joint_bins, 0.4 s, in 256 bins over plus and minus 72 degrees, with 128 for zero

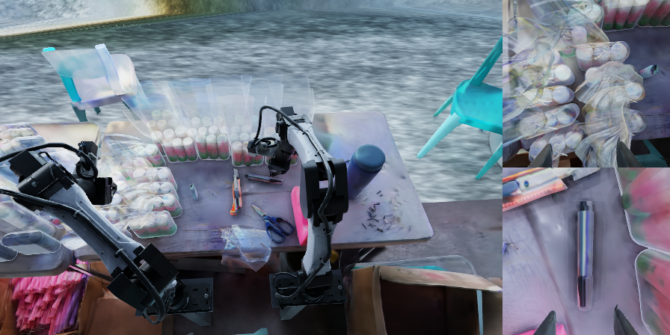R joints 5 113 92 -65 -14 -68, 387 -122 91, 6 25 -97, 96 -27 -2, 44. L joints 48 77 91 -83 27 48, 233 348 281, 54 -5 -84, -9 -100 0, 50. Camera -150 -14 953, 53 -3 -85, -6 -100 0

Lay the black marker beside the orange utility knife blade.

134 134 117 146 129 133 124 128 128 128 128 128 128 140
